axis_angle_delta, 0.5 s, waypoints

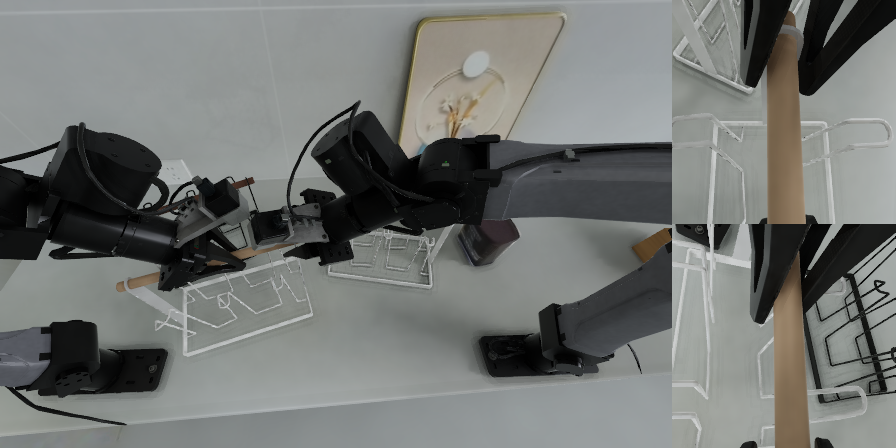R 134 50 219, 8 76 -65, 89 25 39, 27. L 111 128 212, 11 -67 -73, -96 -27 11, 14. Camera -87 -14 568, 59 -2 -81, -4 -100 0

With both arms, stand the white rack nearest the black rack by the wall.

right position: 0.1 -0.1 0.5; rotation: 0.37 -0.85 -0.38 1.3; gripper: 0.0
left position: -0.1 -0.3 0.6; rotation: -0.90 -0.11 -0.43 2.0; gripper: 0.0
